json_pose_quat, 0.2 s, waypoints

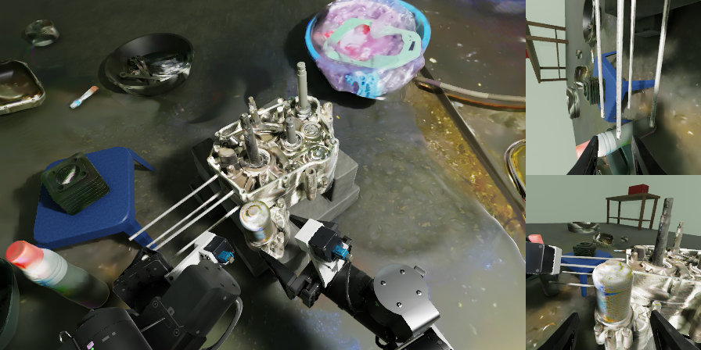R 220 17 247, 60 80 0, 80 -60 6, 70. L 181 217 240, 75 46 -47, -33 -36 -88, 34. Camera -15 -7 738, 58 10 -81, 6 -99 -8
{"right": {"position": [0.220, 0.017, 0.247], "rotation": [0.296, -0.623, -0.334, -0.642], "gripper": 0.070}, "left": {"position": [0.181, 0.217, 0.240], "rotation": [0.432, -0.774, 0.367, -0.281], "gripper": 0.034}}

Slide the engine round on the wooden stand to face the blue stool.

{"right": {"position": [0.234, 0.037, 0.247], "rotation": [0.295, -0.625, -0.337, -0.640], "gripper": 0.064}, "left": {"position": [0.190, 0.221, 0.229], "rotation": [0.467, -0.748, 0.368, -0.296]}}
